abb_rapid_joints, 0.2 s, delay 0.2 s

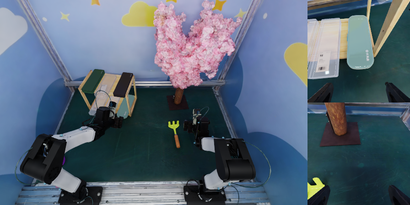R joints 1 87 26 29 3 -1, 380 -307 75, 84 -5 -54, -2 -100 5, 92. L joints -19 91 44 7 -4 -2, 400 175 104, 76 -19 -62, -26 -97 -2, 82. Camera -127 -46 885, 63 -1 -77, -1 -100 1
T_ROB_R: MoveAbsJ [0.6,87.4,26.1,28.8,3.1,-1.5], vmax, fine, tool0;
T_ROB_R: g_MoveTo 92.0;
T_ROB_L: MoveAbsJ [-19.3,90.6,44.0,7.4,-4.2,-2.1], vmax, fine, tool0;
T_ROB_L: g_MoveTo 82.1;

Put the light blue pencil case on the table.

T_ROB_L: MoveAbsJ [-20.4,99.0,43.1,19.6,-7.2,-4.6], vmax, fine, tool0;
T_ROB_L: g_MoveTo 82.6;
